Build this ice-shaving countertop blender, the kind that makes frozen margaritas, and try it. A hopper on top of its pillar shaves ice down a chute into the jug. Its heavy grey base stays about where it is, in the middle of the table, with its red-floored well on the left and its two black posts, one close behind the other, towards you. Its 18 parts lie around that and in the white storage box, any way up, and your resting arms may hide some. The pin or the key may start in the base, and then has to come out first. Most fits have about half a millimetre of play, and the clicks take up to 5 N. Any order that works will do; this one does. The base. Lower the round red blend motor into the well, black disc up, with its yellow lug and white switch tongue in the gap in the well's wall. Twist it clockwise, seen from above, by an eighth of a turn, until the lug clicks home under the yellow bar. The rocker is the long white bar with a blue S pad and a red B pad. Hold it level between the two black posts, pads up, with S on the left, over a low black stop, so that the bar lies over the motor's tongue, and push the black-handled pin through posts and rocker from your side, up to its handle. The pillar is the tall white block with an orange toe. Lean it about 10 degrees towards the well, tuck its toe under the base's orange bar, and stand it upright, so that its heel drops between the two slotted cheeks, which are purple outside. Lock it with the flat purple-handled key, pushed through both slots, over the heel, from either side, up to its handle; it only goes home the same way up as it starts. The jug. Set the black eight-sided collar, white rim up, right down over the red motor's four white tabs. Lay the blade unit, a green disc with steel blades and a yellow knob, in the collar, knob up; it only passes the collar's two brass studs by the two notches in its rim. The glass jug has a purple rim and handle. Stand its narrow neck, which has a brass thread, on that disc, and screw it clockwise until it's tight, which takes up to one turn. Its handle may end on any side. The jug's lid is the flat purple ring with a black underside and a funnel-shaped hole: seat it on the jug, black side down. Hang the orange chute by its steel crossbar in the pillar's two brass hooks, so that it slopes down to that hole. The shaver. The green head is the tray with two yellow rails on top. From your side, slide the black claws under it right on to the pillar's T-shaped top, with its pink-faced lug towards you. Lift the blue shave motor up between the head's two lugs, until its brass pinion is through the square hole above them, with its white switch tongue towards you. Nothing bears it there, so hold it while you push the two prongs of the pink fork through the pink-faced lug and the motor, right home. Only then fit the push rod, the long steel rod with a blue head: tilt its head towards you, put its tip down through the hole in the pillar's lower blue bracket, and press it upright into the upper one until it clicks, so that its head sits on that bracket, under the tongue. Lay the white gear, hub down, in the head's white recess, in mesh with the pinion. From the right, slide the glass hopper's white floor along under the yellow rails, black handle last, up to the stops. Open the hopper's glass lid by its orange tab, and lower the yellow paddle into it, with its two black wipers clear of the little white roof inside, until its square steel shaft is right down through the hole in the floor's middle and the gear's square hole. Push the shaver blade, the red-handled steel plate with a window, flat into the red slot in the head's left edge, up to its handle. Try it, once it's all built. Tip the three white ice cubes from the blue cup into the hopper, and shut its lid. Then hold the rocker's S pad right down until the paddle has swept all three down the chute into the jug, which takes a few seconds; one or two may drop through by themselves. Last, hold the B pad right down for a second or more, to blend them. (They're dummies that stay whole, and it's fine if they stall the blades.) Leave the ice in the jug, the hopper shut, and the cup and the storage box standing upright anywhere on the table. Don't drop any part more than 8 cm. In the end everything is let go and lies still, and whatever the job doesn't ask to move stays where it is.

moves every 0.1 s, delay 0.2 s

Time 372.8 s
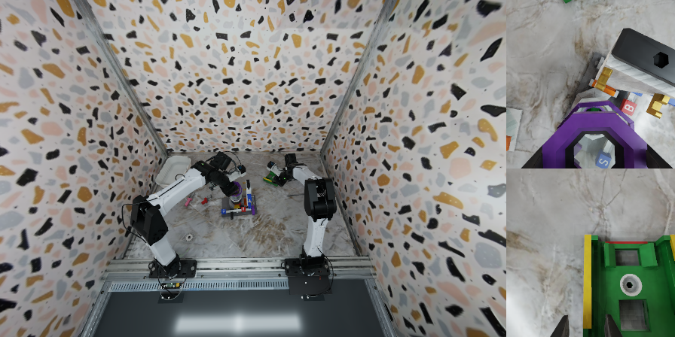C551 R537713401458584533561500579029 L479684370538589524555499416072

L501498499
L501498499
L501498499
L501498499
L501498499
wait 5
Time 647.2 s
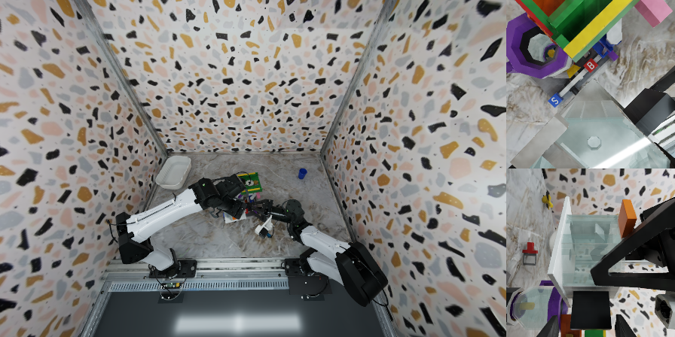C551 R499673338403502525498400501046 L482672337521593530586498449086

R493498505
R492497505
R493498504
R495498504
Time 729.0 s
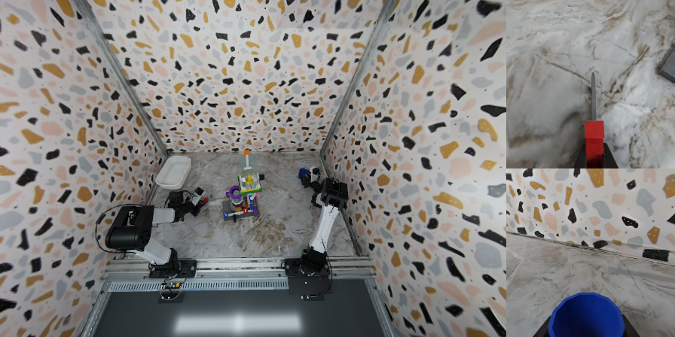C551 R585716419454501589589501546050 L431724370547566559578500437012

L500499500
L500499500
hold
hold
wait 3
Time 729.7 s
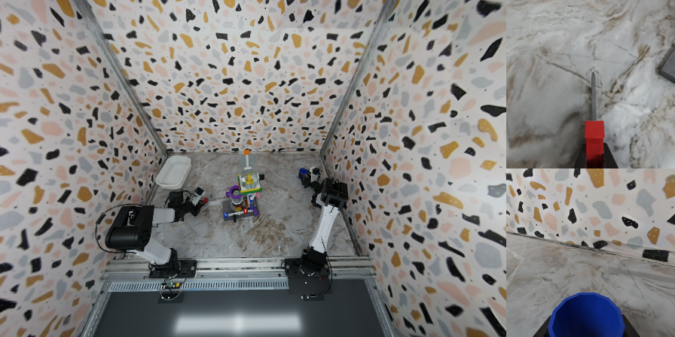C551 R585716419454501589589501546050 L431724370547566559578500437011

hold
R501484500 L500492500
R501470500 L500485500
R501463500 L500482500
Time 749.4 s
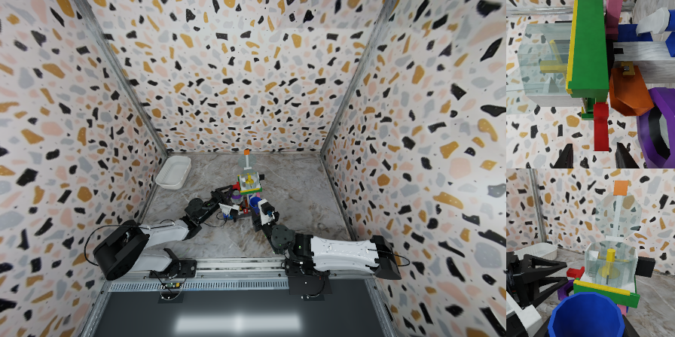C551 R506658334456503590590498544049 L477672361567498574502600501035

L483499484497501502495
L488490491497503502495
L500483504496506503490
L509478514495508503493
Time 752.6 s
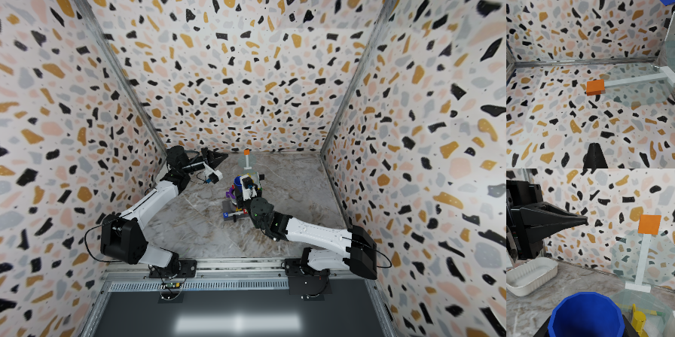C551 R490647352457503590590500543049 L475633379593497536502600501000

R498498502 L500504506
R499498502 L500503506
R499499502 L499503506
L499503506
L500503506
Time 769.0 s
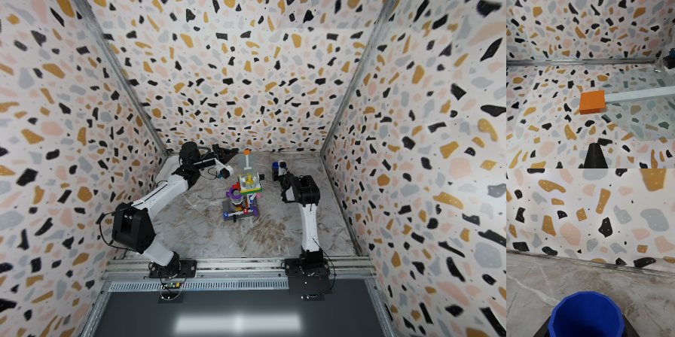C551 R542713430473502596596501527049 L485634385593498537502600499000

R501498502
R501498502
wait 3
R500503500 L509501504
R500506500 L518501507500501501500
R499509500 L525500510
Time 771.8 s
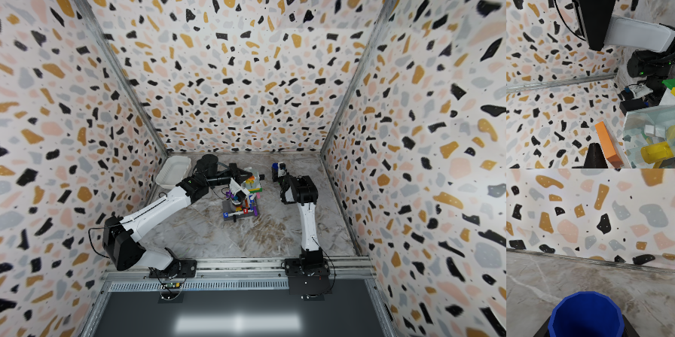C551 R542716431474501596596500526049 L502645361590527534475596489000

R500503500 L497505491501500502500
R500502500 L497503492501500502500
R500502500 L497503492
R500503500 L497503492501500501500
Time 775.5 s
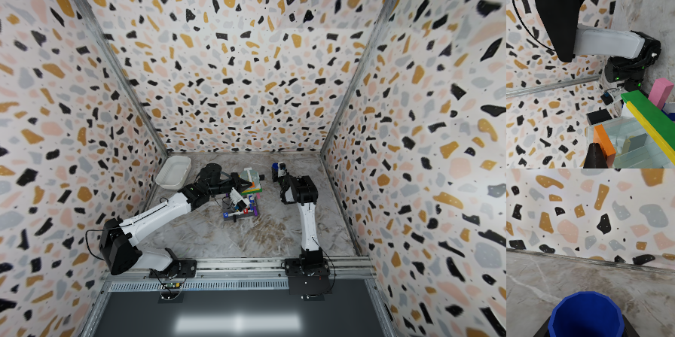C551 R542716431474501596596500526050 L501655356587535534467594488000

R502490501504500501500 L476478492
R503480494506500501500 L479471489500500498500
R505474486507500501500 L487466487499499499500
R507469479507500501500 L493481480496498501500
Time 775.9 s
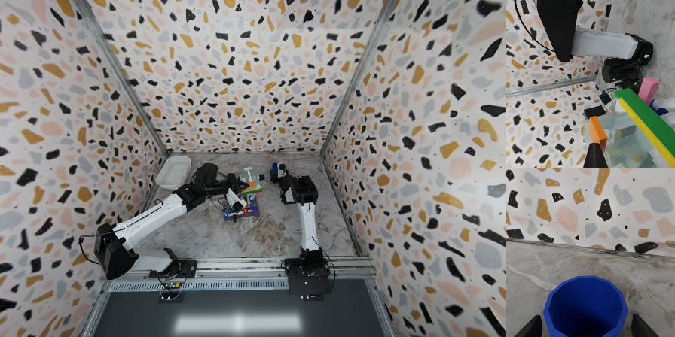C551 R542720430474507596596501526071 L497653353587537533466593485000

R508459476509500502500 L494495476494495502500
R509455478510500502500 L493508471492494504500
R508449474509500501500 L489517474492492505500
R505444471508499500500 L487522479492490506500
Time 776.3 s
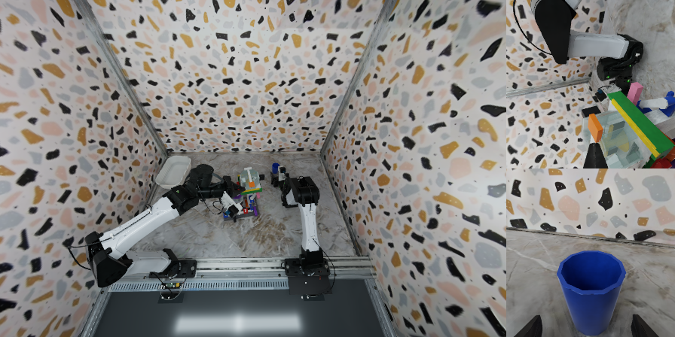C551 R544722423474512596596501526071 L494652345585543531462590480000

R502441468506499500500 L486523480493489506500
R499445468505498498500 L484523485494488507500
R496455466502498497500 L483524490495488507500
R495464465499498496500 L482525494495488507500
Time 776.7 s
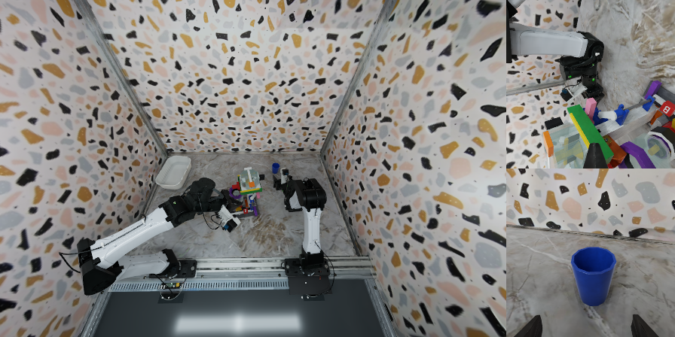C551 R545714412474516595597501526071 L490663335578555530453583469000

R492469464498497496488 L482528503496488507500
R490470463498497495488 L483528511496489508500
R491473463499497495493 L485527517497490507500
R491476462499497495488 L486526524497490507500
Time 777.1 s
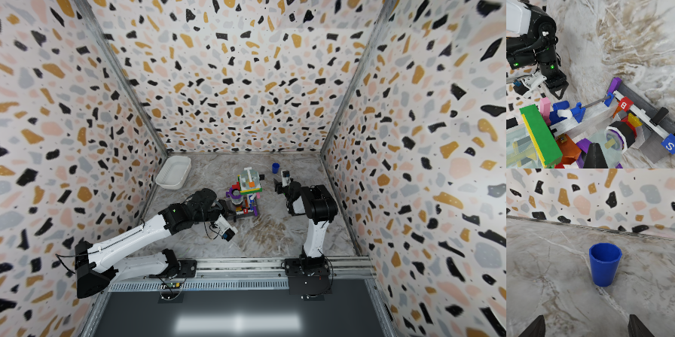C551 R544708400472524593596499529063 L483675330567567531446573459000

R491479462499497494488 L486529529496491507500
R491480463499497494494 L486529531496492507500
R491482463500496494487 L486529529497494506500
R491484462500496494487 L486528527496495504500
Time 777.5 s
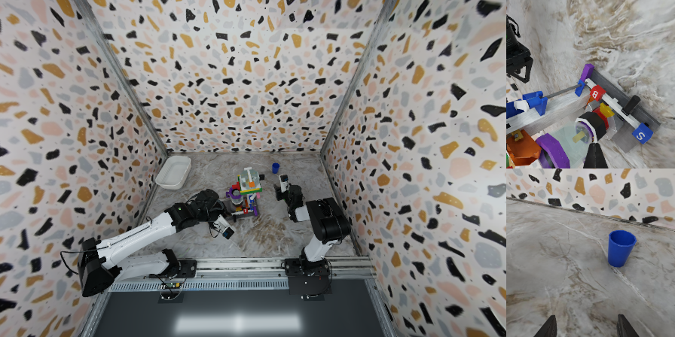C551 R540704387469533589594496534049 L477686335556577531442563449000

R491487462500496494493 L486527527496496503500
R489487461500495494488 L488524526496497502500
R489487461501495493488 L489522524497498501500
R490489463501495493493 L491518521498499500500
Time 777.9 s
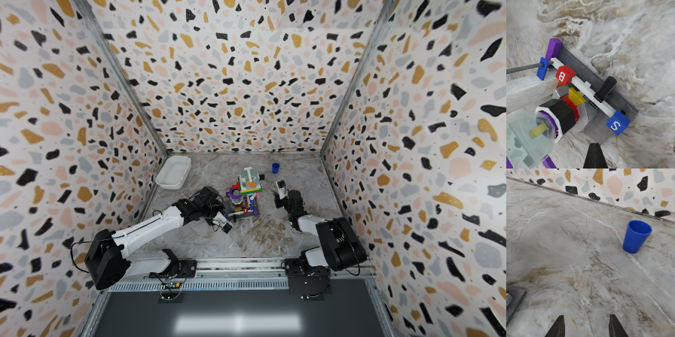C551 R536702374466539585591491540033 L469699341545585528440552439000

R488490464502494493487 L495515518499499498500
R487491464502493492488 L499512516500500497500
R487491465502493492494 L501509514501500497500
R485488466503493492487 L503504513502500496500
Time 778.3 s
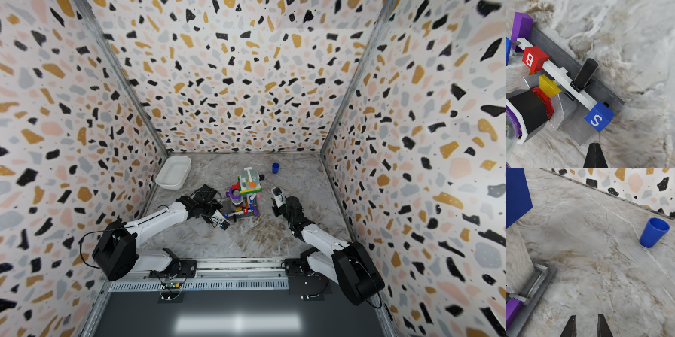C551 R530699361461544581586486549015 L464707345539589524439544434000

R483487468504494492487 L505499512503500496500
R482486471504494492500 L507496512503500495500
R479481476506495492500 L507495511503500496500
R476475481508496493500 L506495511503500496500
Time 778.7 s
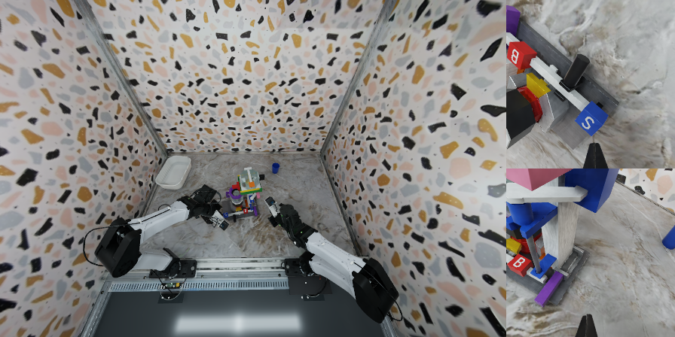C551 R523699348456550575577478560000 L463710345539589523439543433000

R477471487509497495500 L506496511503500496500
R479473492510500497500 L506496511503500496500
R482478496509502499500 L506496511502500496500
R483480497508502501500 L506496510502500496500
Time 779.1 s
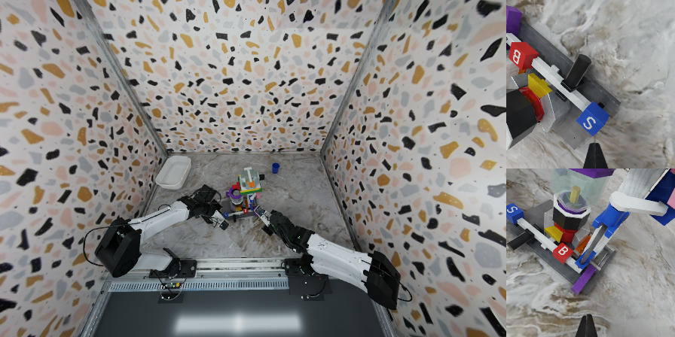C551 R515698339454555570565467569000 L463710346539589523439544434000

R485477501508503503500 L506496510502500496500
R487474504508504506500 L506495510503500496500
R486472504508504508500 L506495510503500496500
R487475504507503509500 L505495510503500496500
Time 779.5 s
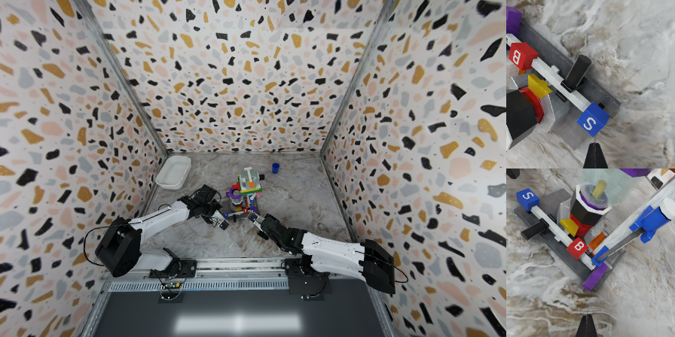C551 R511700335458558570558458570000 L463710346539589523439544434000

R486476503506503509500 L505495510503499496500
R486476503506503509500 L505495510502499496500
R484475503506502509500 L506495511503499496500
R485475503506502509500 L506494511503500496500
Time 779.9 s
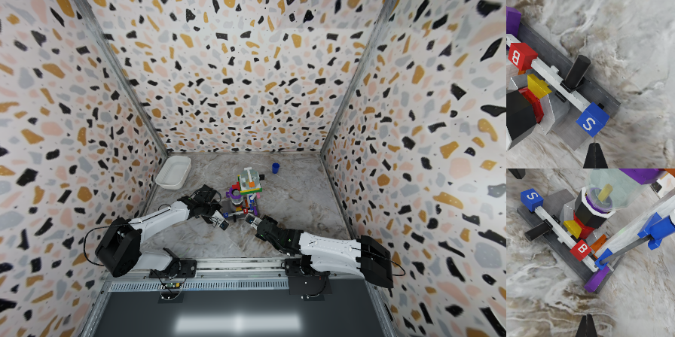C551 R509700334459558571556454569000 L463710346539589522439544434000

R488475505506503510500 L506494511503500496500
R489475505505503511500 L506494511503500496500
R491475506505503511500 L506494511503499496500
R491475506504503512500 L506494511503499496500
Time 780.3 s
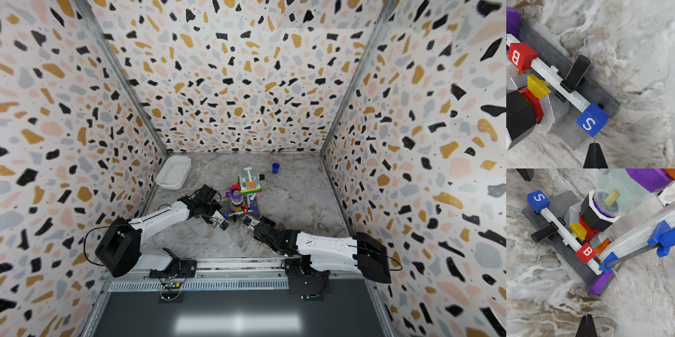C551 R507700333460558571554452569000 L463710346539589522439544434000

R490475506504503512500 L505495510502499497500
R490476506504503512500 L505496509502500497500
R490475506504503512500 L505495509502500497500
R490475506504503512500 L505495508502500497500
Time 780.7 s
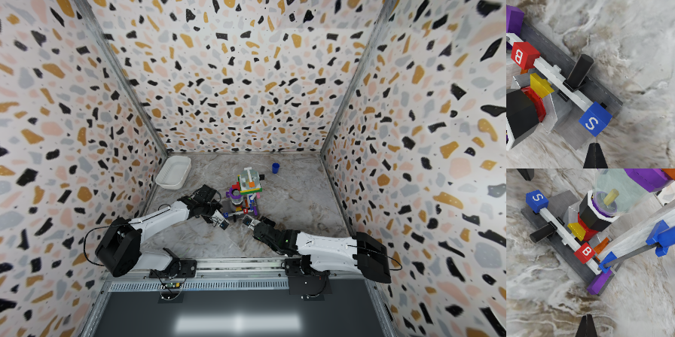C551 R507700333460558571554452569000 L463710346540589523439544434000

R490475506504502512500 L505495508502500497500
R490475506504502511500 L505495509502500497500
R490475506504502511500 L505495509502499497500
R490476506504502511500 L505495509502499497500
R491476505504502511500 L505494509502499497500
R491477505504502511500 L505494509503500497500
R491477505504502511500 L505494509503500497500
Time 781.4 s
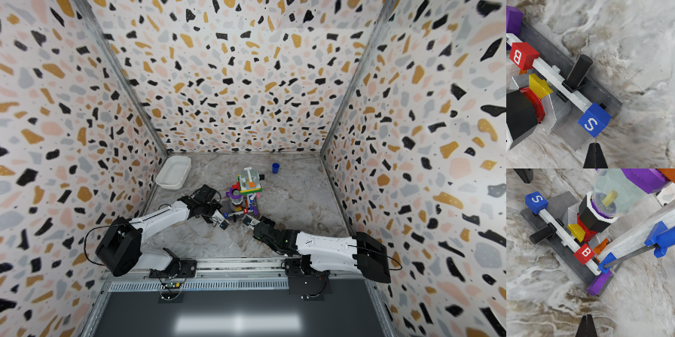C551 R507700333461558572554452569000 L463710346540589523439544434000

R491477505504502511500 L505494509503500497500
R491477505504502511500 L505494508502499497500
R491477505504502511500 L505494508502499497500
R491477505504502511500 L504495508502499498500
R492480504504502510500 L504495507502500498500
R495486503503501507500 L504495507502500498500
R497492502501501504500 L504495507502500498500
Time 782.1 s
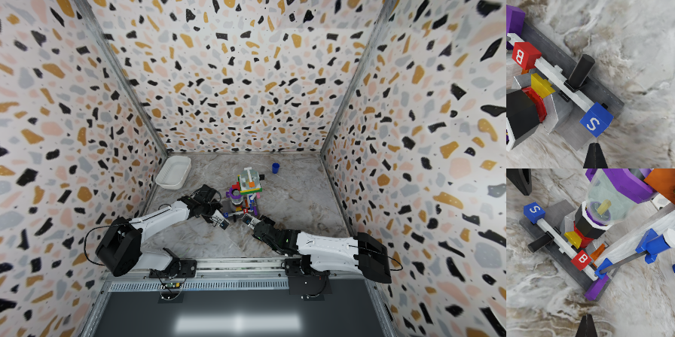C551 R506697334459554573557453567000 L463710346540588523440545434000

R498494502501501503500 L504495507502499498500
R498495502501501503500 L504495507502499498500
R498495501 L503495507
R498495501 L503495506
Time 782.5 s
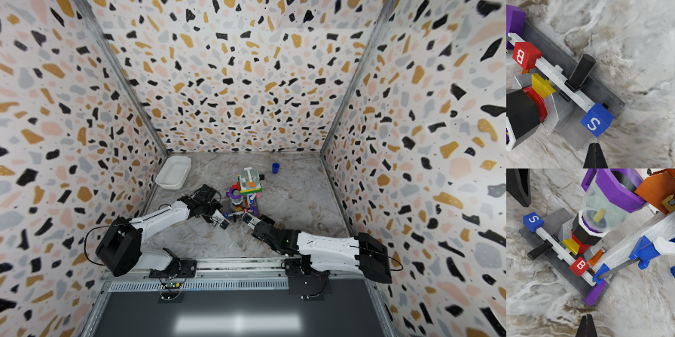C551 R505695334458552574559454566000 L463710347541588523440545434000

R498496501 L503496506
R498496501 L503499505501499498500
R498496501 L504502505501499497500
R498496501 L504503504501499497500
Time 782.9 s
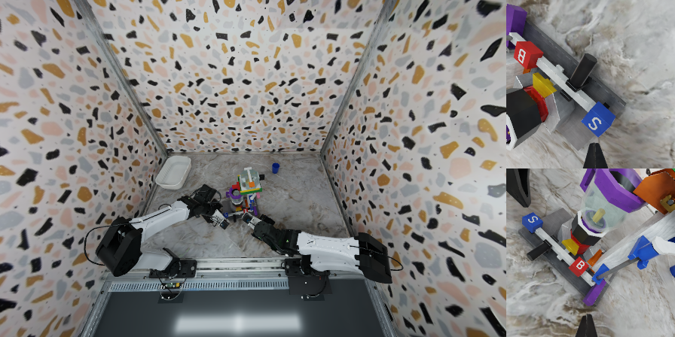C551 R505695334458552574559454566000 L463710347541588524440545434000

R498496501 L503506502500499497500
R498496501 L501509500499498497500
R499497501 L501509500499498497500
R499498500 L501509500499498498500
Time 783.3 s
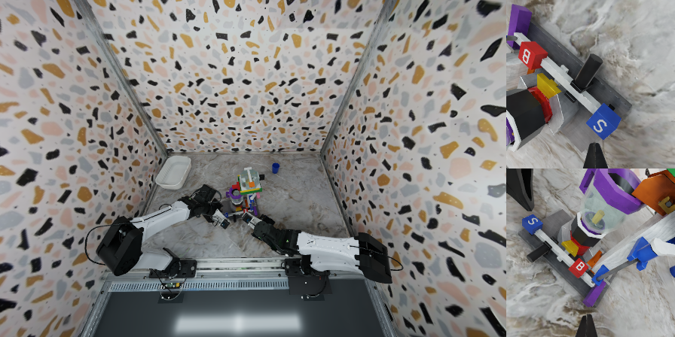C551 R505695334457552574560454566000 L464710348543587525441548435000

L502505501499498498500
L502503502499498498500
L501502501
L501502501
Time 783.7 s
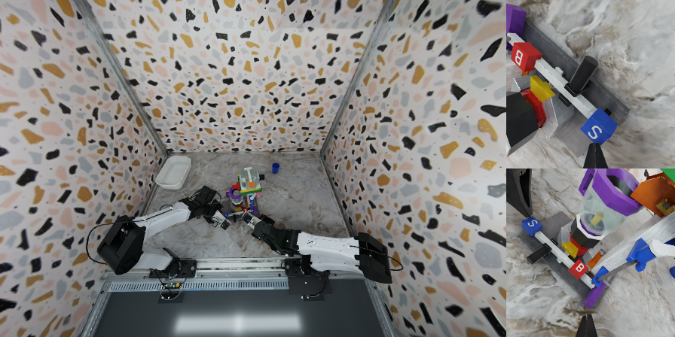C551 R505695334457551575560455566000 L464712347543587525441548435000

L500502500
L500502500
L500502500
L500502500
L500502500
L500502500
L500502500
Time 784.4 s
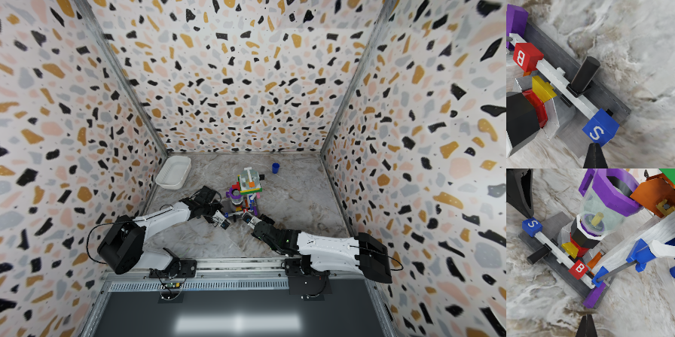C551 R505694334457551575560455566000 L465712348544586525441548435000

L500502500
hold
hold
hold
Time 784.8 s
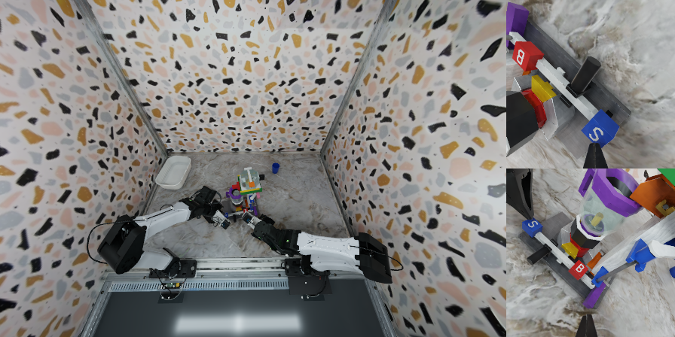C551 R505694334457551575561455566000 L465713348544586524443548434000

hold
L502502501
L504503502
L504505502
L504505502
L504505502
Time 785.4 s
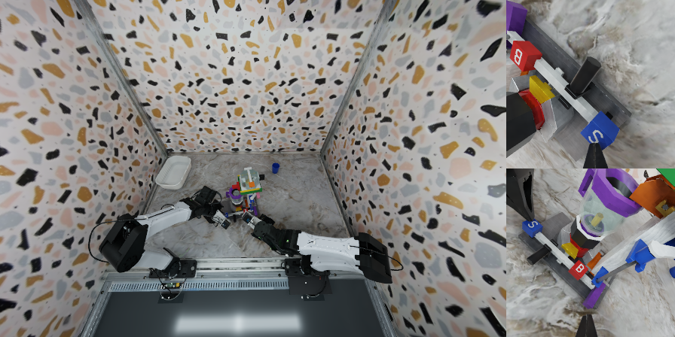C551 R505694334457551575561455566000 L465714348544587524443547433000

L503507501
L497511495498500503500
L493514490496500505500
L489518485494500507500
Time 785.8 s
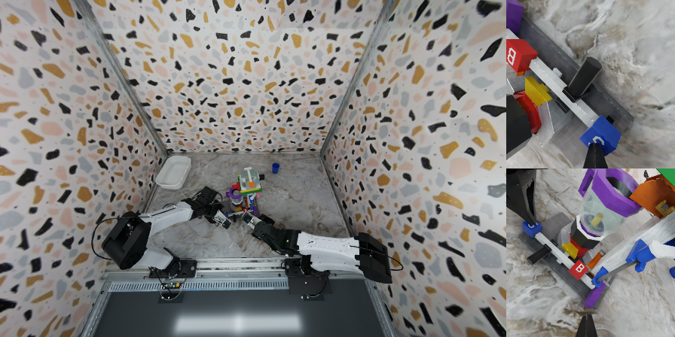C551 R505694334457551575561455566000 L465716349544586524444548433000

L489518485494500507500
L486520483492500508500
L485520482492499509500
L484522480491499510500
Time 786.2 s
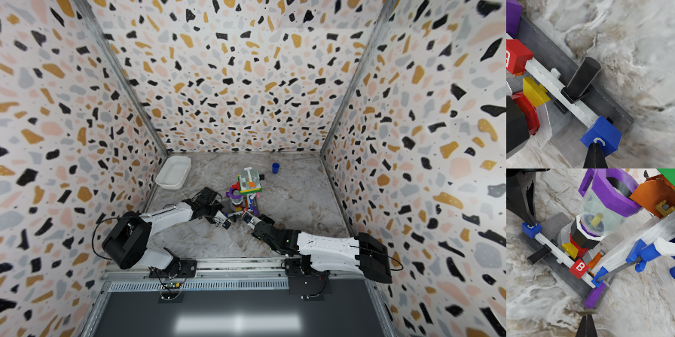C551 R505694334457551575561455566000 L465716349544586525444548433000

L483524478490500511500
L481526477489499511500
L479528475488499512500
L478530474487499513500
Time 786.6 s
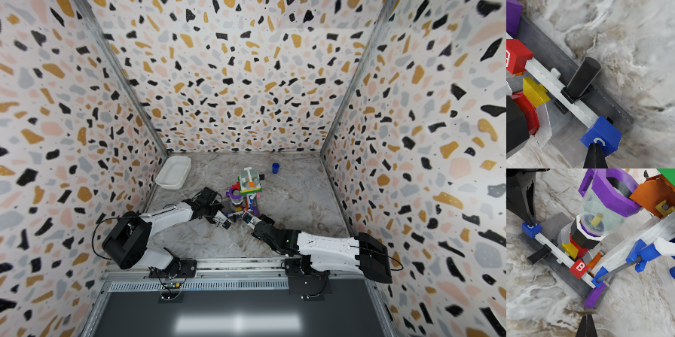C551 R505694334457551575561455566000 L465716349544586525444548433000

L478530473487499513500
L478530473487499513500
L478530473487499513500
L478530474487499513500
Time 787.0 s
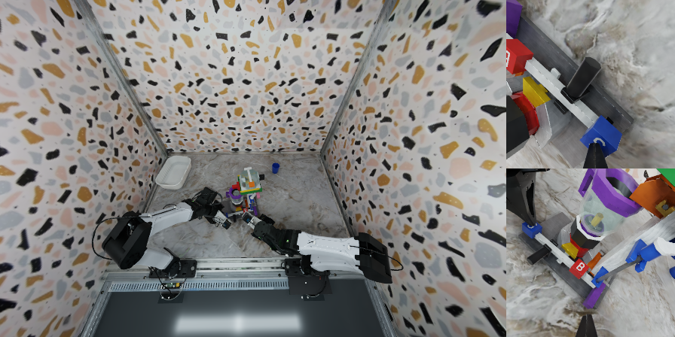C551 R505694334457551575561455566000 L465716349544586525444548433000

L478530474488499513500
L478530473487499513500
L478530474487499513500
L478530473487499513500
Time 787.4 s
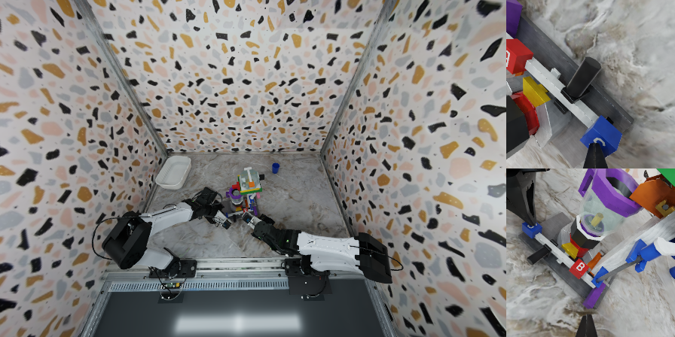C551 R505694334457551575561455566000 L465716349544586525444548433000

L478530473487499513500
L478530473487499513500
L478530473487499513500
L478530473487499513500
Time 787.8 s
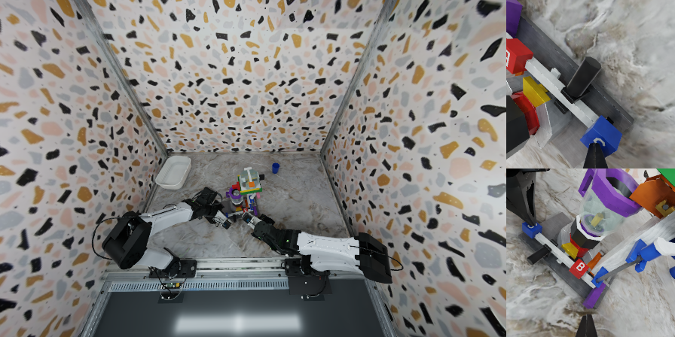C551 R505694334457551575561455566000 L465716349544586525444548433000

L478530473487499513500
L478530473487499513500
L478530473487499513500
L478530473487499513500
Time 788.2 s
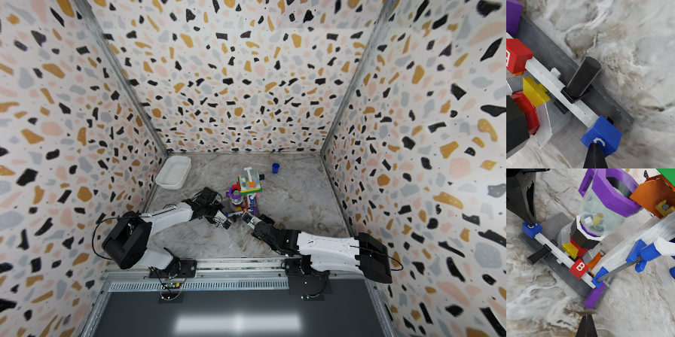C551 R505694334457551575561455566000 L465716349544586525444548433000

L478530473487499513500
L478530473487499513500
L478530473487499513500
L478530473487499513500
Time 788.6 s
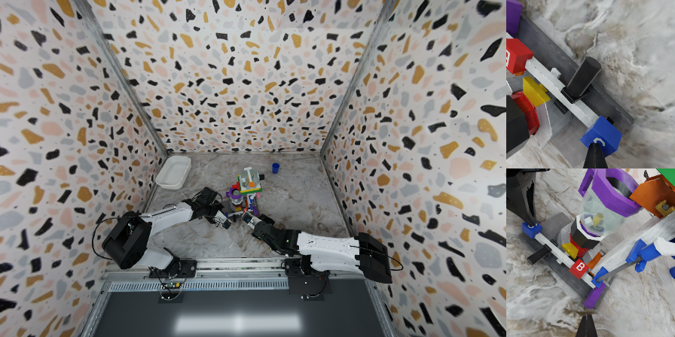C551 R505694334457551575561455566000 L465716349544586525444548433000

L478530473487499513500
L478530473487499513500
L478530473487499513500
L478530473487499513500
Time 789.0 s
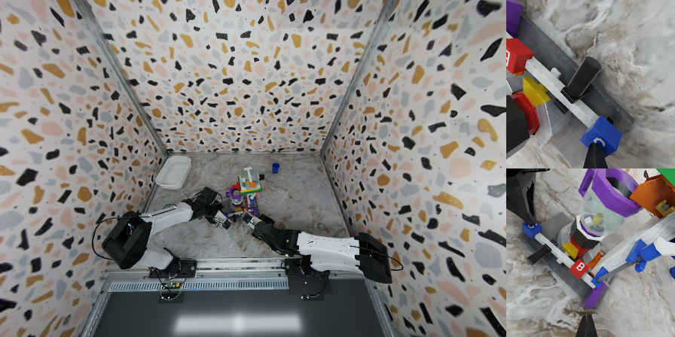C551 R504694334457551575561455566000 L465716349544586525444548433000

L478530473487499513500
L478530473487500513500
L478530473487500513500
L478530473487500513500
L478530473487500513500
L478530473487500513500
L478530473487500513500
L478530473487500513500
L478530473487500513500
L479530472487500513500
L479530472487500513500
L478530473487500513500
L478530473487499513500
L478530473487500513500
L478530473487500513500
L478530473487500513500
L478530473487500513500
L478530473487500513500
L478530473487500513500
L479530473487500513500
L479530472487500513500
L479530472487500513500
L478530473487500513500
L478530473487500513500
L478530473487500513500
L478530473487500513500
L478530473487500513500
L478530473487500513500
L478530472487500513500
L479530472487500513500
L479530472487500513500
L478530473487500513500
L478530473487500513500
L478530473487500513500
L478530473487500513500
L478530473487500513500
L478530473487500513500
L479530472487500513500
L479530472487500513500
L478530473487500513500
L478530473487500513500
L478530473487500513500
L478530473487500513500
L478530473487500513500
L478530472487500513500
L479530472487500513500
L479530472487500513500
L478530473487500513500
L478530473487500513500
L478530473487500513500
L478530473487500513500
L478530473487500513500
L478530473487500513500
L479530472487500513500
L479530472487500513500
L478530473487500513500
L478530473487500513500
L478530473487500513500
L478530472487500513500
L478530473487500513500
L478530473487500513500
L478530473487500513500
L479530472487500513500
L479530472487500513500
L478530473487500513500
L478530473487500513500
L478530473487500513500
L478530473487500513500
L478530473487500513500
L478530473487500513500
L479530472487500513500
L479530472487500513500
L478530472487500513500
L478530473487500513500
L478530473487500513500
L478530473487500513500
L478530473487500513500
L478530473487500513500
L478530472487500513500
L478530472487500513500
L478530472487500513500
L478530473487500513500
L478530473487500513500
L478530472487500513500
L479530472487500513500
L479530472487500513500
L478530473487500513500
L478530473487500513500
L478530473487500513500
L478530473487500513500
L478530473487500513500
L478530473487500513500
L485521479491500510500
L491512486494501506500
L497503493498501503500
L502494501501501500500
R495507511 L503482500
R489513521500499500500 L501471499
R484520529501498500500 L493464502
R480521530501496500500 L485462505
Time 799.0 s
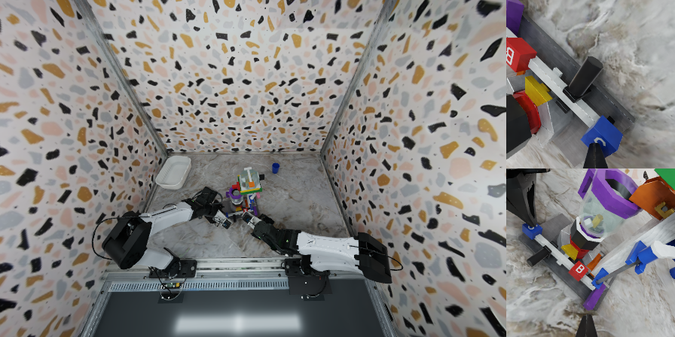C551 R504695336457550575561455565000 L465715349544586525444548432000

R478517526502494502500 L478466506501501501514
R479513523502494503500 L477472505500502501513
R482506516502494504500 L483478501500504501511
R484504513502495504500 L487480501501505501515
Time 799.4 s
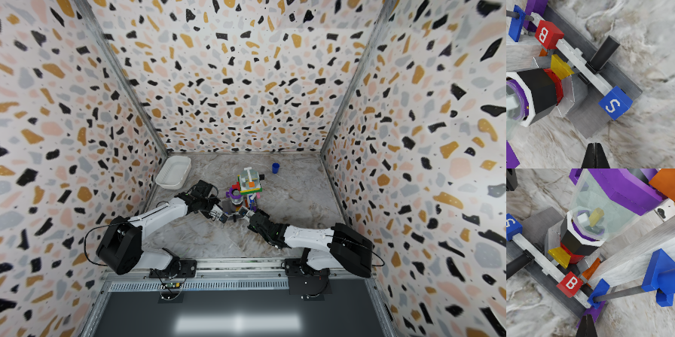C551 R501703345460553575560453565000 L461706352544586526446548431007

R485502511502495503500 L490481501501505500515
R487504511501496502500 L491481503502504500508
R491503507501497502500 L494483503503504500500
R492504506501497502500 L496485502503504500515
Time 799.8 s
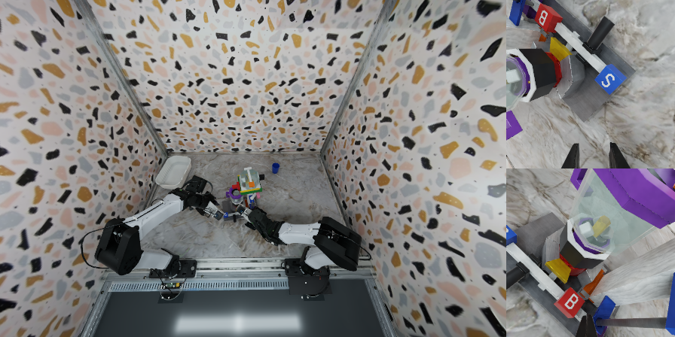C551 R497706349457551575559454566000 L456703354543587524446546430025

R493505505 L496486502502504500515
R495509505 L495484504502503500508
R496508504 L496485504503503500500
R496508504 L498488501502503500500
